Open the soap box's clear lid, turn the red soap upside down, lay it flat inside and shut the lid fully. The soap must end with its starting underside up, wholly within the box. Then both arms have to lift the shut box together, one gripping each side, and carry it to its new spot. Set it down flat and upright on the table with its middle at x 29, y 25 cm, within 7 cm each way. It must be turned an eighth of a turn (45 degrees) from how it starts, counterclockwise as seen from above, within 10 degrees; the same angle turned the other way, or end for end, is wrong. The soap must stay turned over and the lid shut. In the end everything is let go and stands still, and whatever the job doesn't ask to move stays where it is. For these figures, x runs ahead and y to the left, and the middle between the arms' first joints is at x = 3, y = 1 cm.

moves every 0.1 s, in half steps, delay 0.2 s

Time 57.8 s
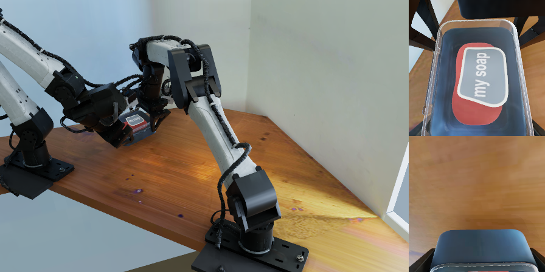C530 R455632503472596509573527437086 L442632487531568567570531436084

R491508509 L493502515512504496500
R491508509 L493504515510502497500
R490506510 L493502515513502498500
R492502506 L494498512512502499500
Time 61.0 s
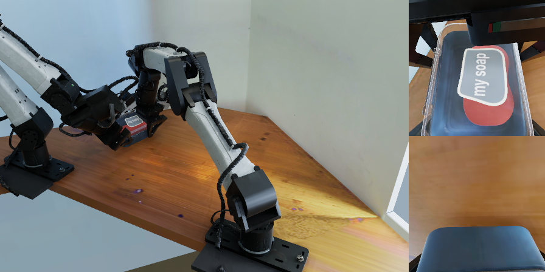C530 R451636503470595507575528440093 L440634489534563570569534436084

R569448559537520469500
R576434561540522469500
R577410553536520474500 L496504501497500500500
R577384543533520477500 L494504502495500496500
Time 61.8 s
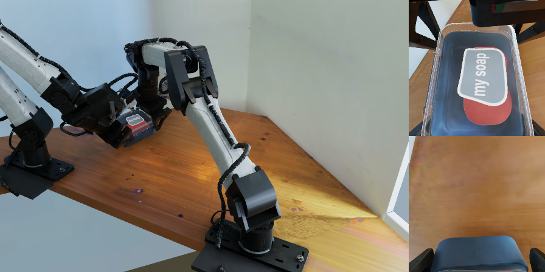C530 R458630507485596522576526440093 L442633489536563568572528436084

R560408501516512491500 L480532502487500495500
R560420499513512491500 L477534502488500497500
R560420499513512491500 L478530503487498495500
R563418495510512490500 L475530503488498497500
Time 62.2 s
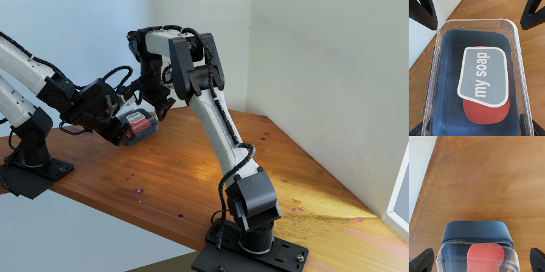C530 R460623506485595525576528441094 L443632489542564565572520433084

R561416493510512490500 L473532504489496498500
R563418492510512490500 L473530504489494498500
R553426502513512494500 L488522497490502497500
R541436510514510495500 L495520493486506488500
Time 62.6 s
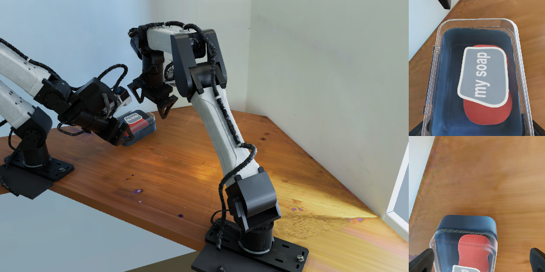C530 R463620503487596524576526440094 L440635491541565564575516436084

R536442513515510494500 L496524491480508482500
R535444514515510494500 L502522489481508484500
R533444516517510496500 L514512485488512487500
R533442516517508496500 L519508482491514491500
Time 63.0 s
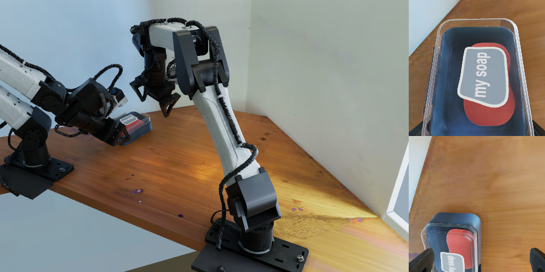C530 R465619502487596524576525439094 L437636492541567562578509438084

R528446515515508497500 L517508483493514490500
R519460513512506499500 L518506484493514490500
R509484506504504499500 L518506484493514490500
R500498503 L517506486494512492500
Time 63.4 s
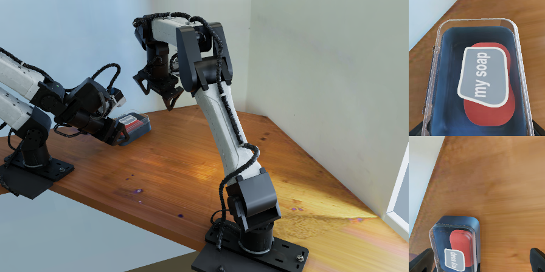C530 R469612504490595530574528439094 L437637492543567561578508437084

R496504501 L513506488495510496500
R497502502 L509504491496506498500
R495502503 L503504493
R495502503
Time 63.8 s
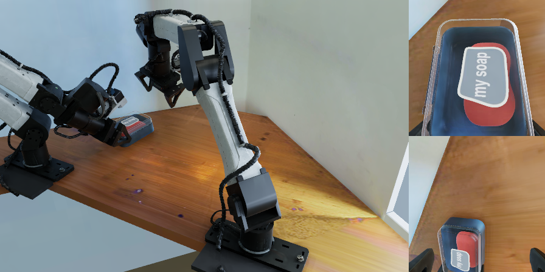C530 R469611504491595530574527439094 L439637490548566557575503434084

R495506503
R496508501
R497510500
R497512500
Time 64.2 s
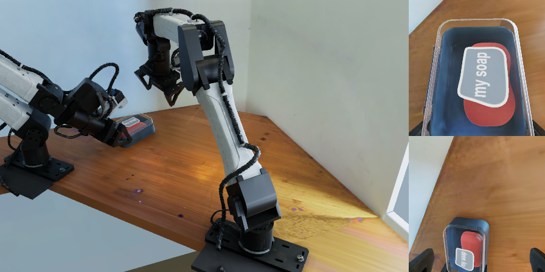C530 R469610504490594532574528439094 L440637490548567557574503433084

R497512500 L496502501
R499512498 L497502502
R497512500 L497502502
R497512500
R499510498
R499506498
hold
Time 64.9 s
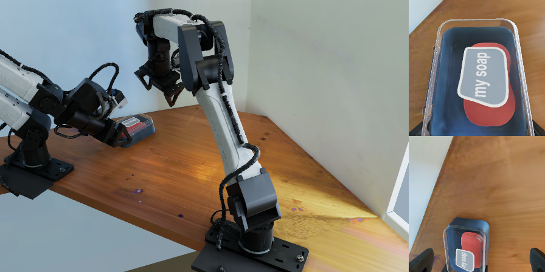C530 R469611504490595531574528438094 L440637490548567557574503433084

hold
L497502500501500502514
L497502500501500502511
L497500500501500502508
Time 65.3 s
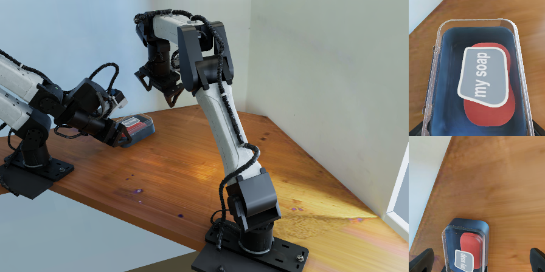C530 R469611504490595531574528438094 L440637490548567557574503433086

hold
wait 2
L491484491
L484470484
L477456477
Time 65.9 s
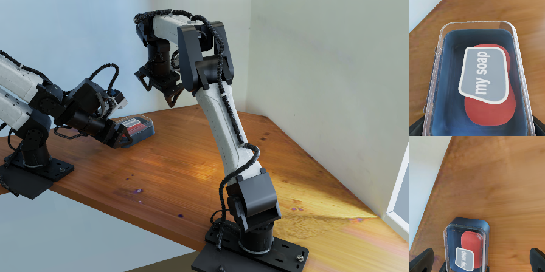C530 R469611504490595531574528438094 L439637490548567557574503433094

L472450478
L475436486501492504500
L475428493500492507500
L478416501499490506500
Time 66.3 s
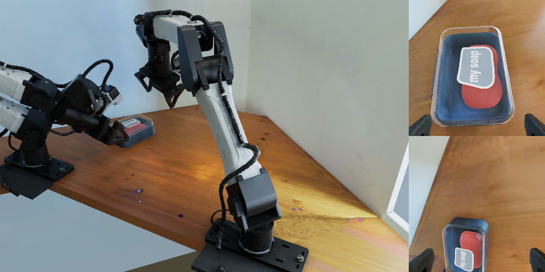C530 R469612504490595530574527438094 L438630485552565555572502431094

L480414502501492504500
L481420501501494504500
L483424500502496506500
L484448502502496506500
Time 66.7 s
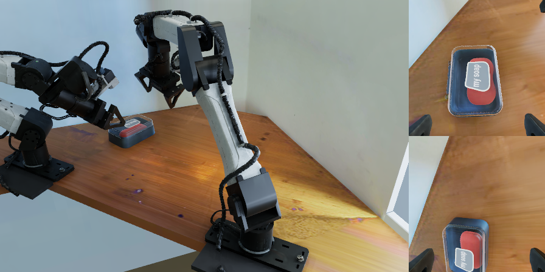C530 R469612504490595530574527438094 L437617485551565556573501432094

L487472502501496504500
L487492502500496507500
L491492501
L494490502
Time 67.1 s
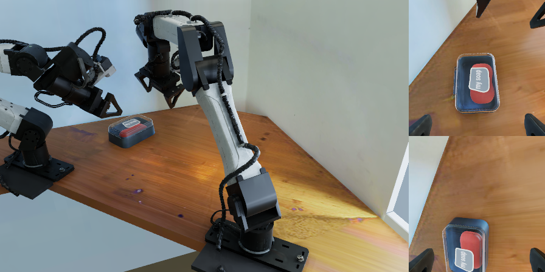C530 R469612504490595530574527438094 L436612484550566556573502432094

L497486502
L500486503
L501490502
L501496502
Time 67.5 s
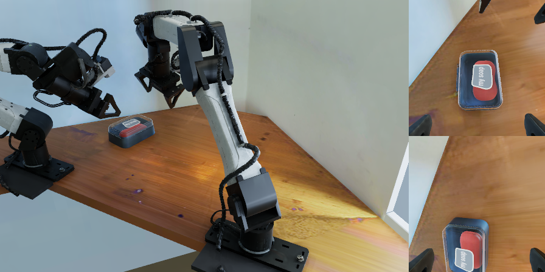C530 R469612504490595530574527438094 L435611484548567557574503433094

hold
hold
hold
hold
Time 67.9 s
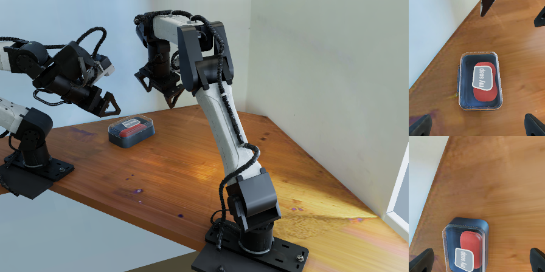C530 R469612504490595530574527438094 L435611485548567557574503433094

hold
hold
hold
hold
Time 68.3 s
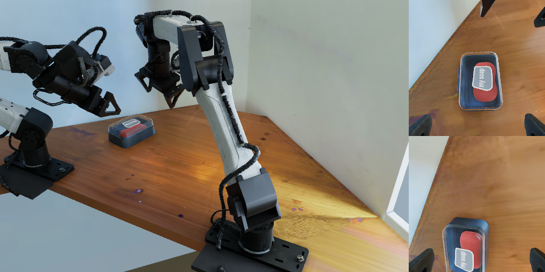C530 R469612504490595530574527438094 L435611485548566557575503433094

hold
hold
hold
hold
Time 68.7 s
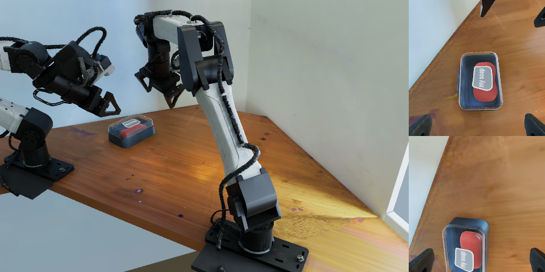C530 R469612504490595530574527438094 L435611485548566557575503433094

hold
hold
hold
hold
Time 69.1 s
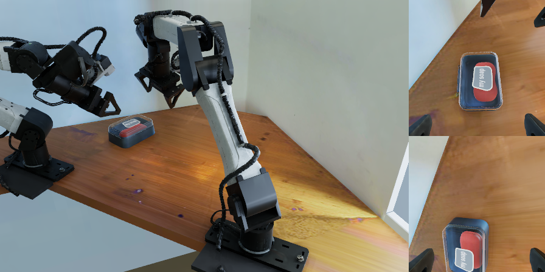C530 R469612504490595530574527438094 L435611485548566557575503433094

done
